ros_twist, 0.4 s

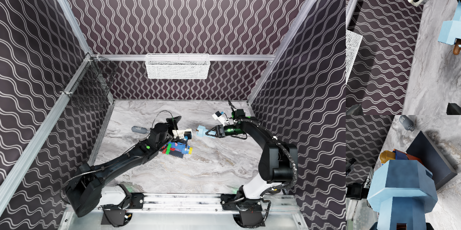R 316 -150 184, 6 90 -42, 42 -41 -81, 38. L 323 11 258, 74 -62 -26, -49 -24 -84, 82. Camera -104 45 890, 62 1 -79, 1 -100 0

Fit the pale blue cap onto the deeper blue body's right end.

right_twist: {linear: {x: -0.054, y: -0.026, z: -0.056}, angular: {x: -0.12, y: -0.66, z: 0.16}}
right_gripper: {position: 0.000}
left_twist: {linear: {x: 0.000, y: -0.001, z: -0.001}, angular: {x: 0.00, y: 0.00, z: 0.00}}
left_gripper: {position: 0.082}
